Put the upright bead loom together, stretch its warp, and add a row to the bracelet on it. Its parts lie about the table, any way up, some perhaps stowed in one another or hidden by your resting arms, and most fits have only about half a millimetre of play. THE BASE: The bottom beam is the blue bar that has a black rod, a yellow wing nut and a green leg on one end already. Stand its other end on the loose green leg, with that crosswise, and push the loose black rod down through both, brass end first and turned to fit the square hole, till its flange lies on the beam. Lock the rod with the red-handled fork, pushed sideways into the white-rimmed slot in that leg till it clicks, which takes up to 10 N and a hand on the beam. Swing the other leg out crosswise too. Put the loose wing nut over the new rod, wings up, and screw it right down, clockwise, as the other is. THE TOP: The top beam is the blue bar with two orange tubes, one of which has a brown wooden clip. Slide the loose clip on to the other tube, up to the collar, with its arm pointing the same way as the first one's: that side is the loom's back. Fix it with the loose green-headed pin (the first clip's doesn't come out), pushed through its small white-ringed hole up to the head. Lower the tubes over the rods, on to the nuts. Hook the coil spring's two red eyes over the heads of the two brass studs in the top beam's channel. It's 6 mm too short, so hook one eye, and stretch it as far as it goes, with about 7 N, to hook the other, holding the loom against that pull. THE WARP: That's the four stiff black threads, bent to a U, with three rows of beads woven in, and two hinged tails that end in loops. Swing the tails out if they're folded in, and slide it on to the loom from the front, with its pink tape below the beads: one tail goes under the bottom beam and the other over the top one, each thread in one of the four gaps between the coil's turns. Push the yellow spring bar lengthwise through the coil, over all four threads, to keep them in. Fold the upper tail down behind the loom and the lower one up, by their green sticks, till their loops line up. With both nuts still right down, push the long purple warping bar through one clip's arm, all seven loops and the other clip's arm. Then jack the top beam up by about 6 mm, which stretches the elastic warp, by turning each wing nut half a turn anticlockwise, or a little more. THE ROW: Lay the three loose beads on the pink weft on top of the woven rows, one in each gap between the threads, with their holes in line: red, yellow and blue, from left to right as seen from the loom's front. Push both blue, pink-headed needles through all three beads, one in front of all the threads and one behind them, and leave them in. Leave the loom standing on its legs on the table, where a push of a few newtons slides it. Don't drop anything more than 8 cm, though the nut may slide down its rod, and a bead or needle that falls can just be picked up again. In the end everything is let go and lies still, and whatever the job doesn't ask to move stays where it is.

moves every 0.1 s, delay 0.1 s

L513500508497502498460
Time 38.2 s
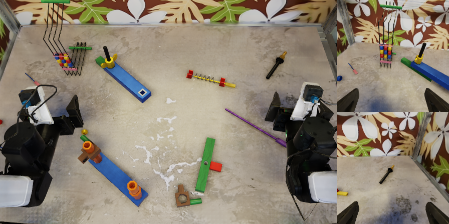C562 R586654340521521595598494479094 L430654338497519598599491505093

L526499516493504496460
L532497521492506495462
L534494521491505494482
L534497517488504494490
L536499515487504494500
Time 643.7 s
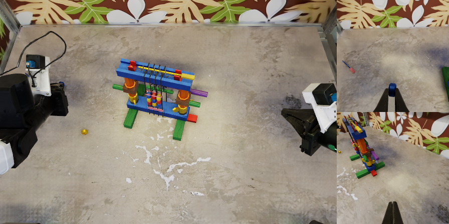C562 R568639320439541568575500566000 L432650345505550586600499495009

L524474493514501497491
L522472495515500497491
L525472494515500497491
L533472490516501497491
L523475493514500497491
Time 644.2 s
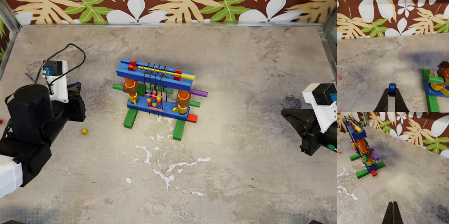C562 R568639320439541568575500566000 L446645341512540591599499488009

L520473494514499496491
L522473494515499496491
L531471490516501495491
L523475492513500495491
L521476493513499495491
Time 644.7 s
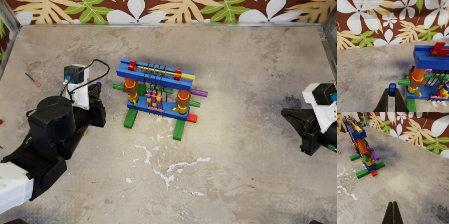C562 R568639320439541568575500566000 L461639337518529594598500481009

L523478492513498495491
L532479489514500495491
L522485492511499496491
L519491491511498496491
L520496489511498495491
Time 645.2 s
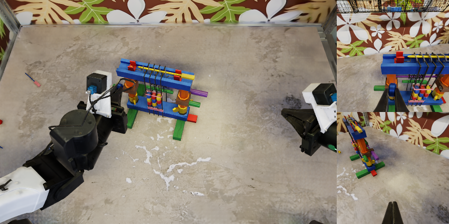C562 R568639320439541568575500566000 L474635333523519595597500476009

L529502484511499496491
L519498489510499496491
L514498490510497495491
L513502490511497494491
L518510487510498494491
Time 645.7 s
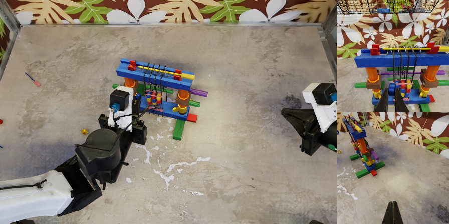C562 R568639320439541568575500566000 L485640328525513596597502474009

L512506489508499495491
L506497498508497493491
L505491504508497492491
L508497506506498494491
L509497505505499495491
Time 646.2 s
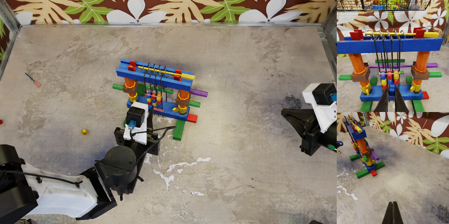C562 R568639320439541568575500566000 L492648326525509596597503474009

L506490507506499494491
L503487509505499495491
L502487510504499496491
L501488510504499496491
L500492511503500497491
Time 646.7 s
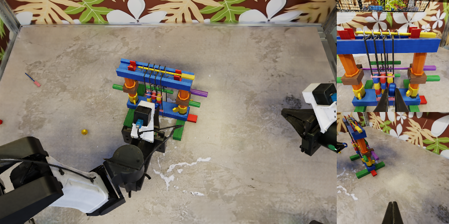C562 R568639320439541568575500566000 L495648328525506597597501475009

L499495512
L499494510
L500494506502501498491
L501495503
L500496502
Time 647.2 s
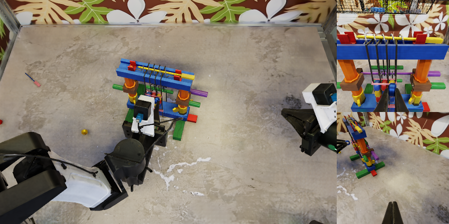C562 R568639320439541568575500566000 L495647331524505597597500476009

L500496502
L500496502
L500496502
L500496501
L500497501
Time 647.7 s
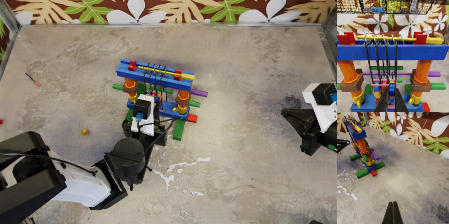C562 R568639320439541568575500566000 L495647332524505597597500476009

L500498500
hold
hold
hold
hold
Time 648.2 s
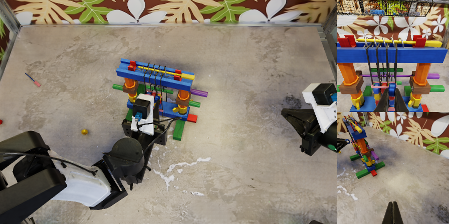C562 R568639320439541568575500566000 L495646332525503597597499475009

hold
L500501501
L500501503
L500501504
L501500505
L501500505
L502500505
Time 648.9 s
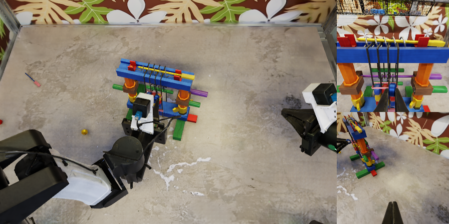C562 R568639320439541568575500566000 L495646333524503597597499476009

L501500503
L502500502
hold
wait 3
L501500503
L501501506
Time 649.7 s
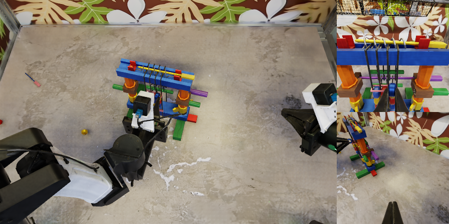C562 R568639320439541568575500566000 L495646334525503597597499475009

L502501508
L502502509
L502503505
L501504503
L500505500
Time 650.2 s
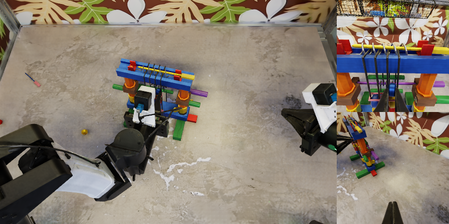C562 R568639320439541568575500566000 L496645337525502597597498475009

L500504500
L500504500
L500504500
L500503500
L500502500
hold
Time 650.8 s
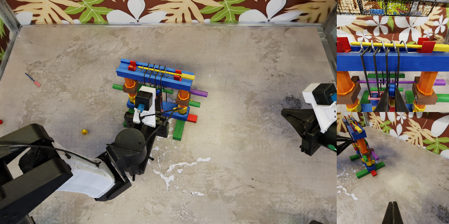C562 R568639320439541568575500566000 L496646337525503597597499475009

hold
hold
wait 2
L500499500500500499514
L500499500500500499507
L500499500500500500505
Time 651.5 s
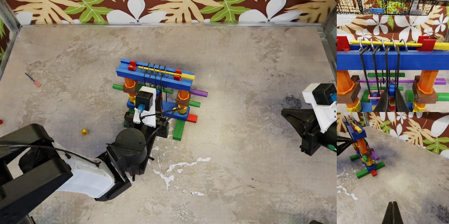C562 R568639320439541568575500566000 L496647337525504597597499475015

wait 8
L499499494
L497500487
L495500482
L493500477
L479501483498493498506
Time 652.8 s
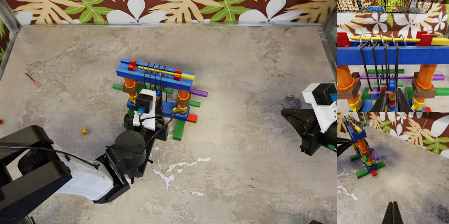C562 R568639320439541568575500566000 L496648334526505597597501474016

L464500491498485496506
L465500497498484495500
L459506499496481496500
L454510499495479496500
L458510498495481497500
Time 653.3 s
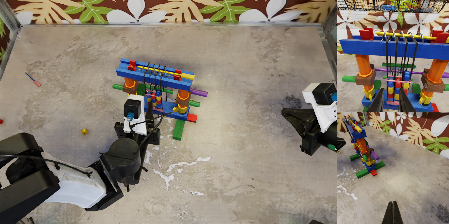C562 R568639320439541568575500566000 L487648332514507599599497486022

L455510498495480497500
L452512498494478497500
L458511497495481498500
L455512497495480497500
L453515496494479497500
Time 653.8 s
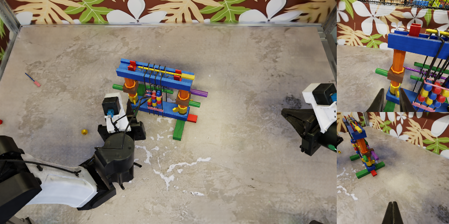C562 R568639320439541568575500566000 L474650333492512599599491509022

L458513495494481498500
L456513494494480498500
L453514494494478498500
L460512495495481499500
L458511495495480499500
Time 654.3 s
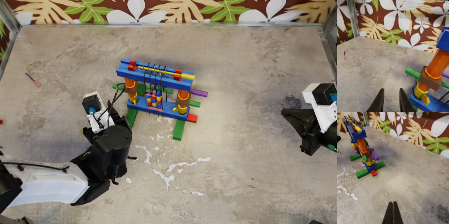C562 R568639320439541568575500566000 L459654334471519594594488531022

L457510496495479498500
L462506496496482498500
L459507495496480498500
L457509493495479499500
L462507494496482500500
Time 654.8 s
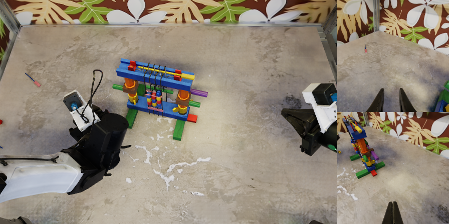C562 R568639320439541568575500566000 L446657334454527584585486551022

L459507492495480500500
L457509491495479500500
L463506492496482500500
L460508491495481501500
L457512490493480501500
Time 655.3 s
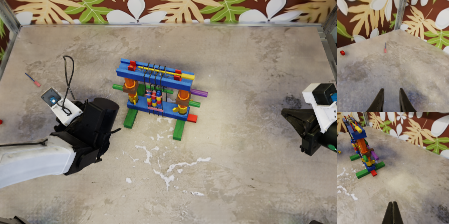C562 R568639320439541568575500566000 L432659335438534570570485570022

L464510492493482502500
L462512491493482501500
L461513490492481501500
L467512490492484501500
L464512491491483500500
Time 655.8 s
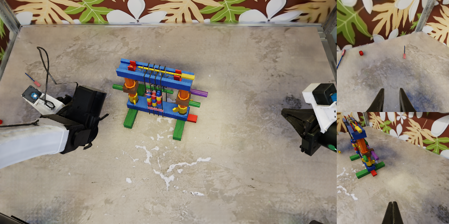C562 R568639320439541568575500566000 L417661335424539552551486585022

L463513490491482499500
L470512491492485500500
L466514489491484499500
L464514488490483499500
L471512490491486499500
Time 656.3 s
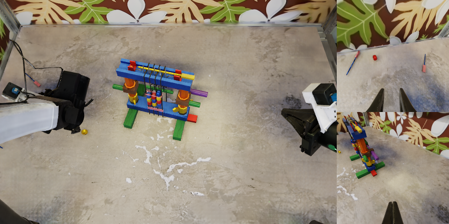C562 R568639320439541568575500566000 L404664335417545533531489594022

L469513489491486500500
L474514488490487500500
L474514490490488499500
L481511489491491500500
L485510488492493500500
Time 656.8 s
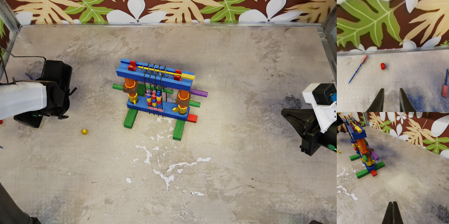C562 R568639320439541568575500566000 L392667336414549515512492599022

L488511489492495501500
L487512491493495501500
L487511490493495501500
L490510491493496501500
L491509492494497501500
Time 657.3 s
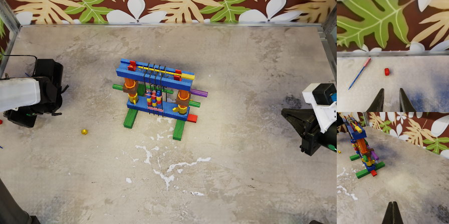C562 R568639320439541568575500566000 L387670335414551508505494600022

L492509492494497501500
L491509491493496502500
L493508493493497502500
L496507493494498502500
L498505491494499502500
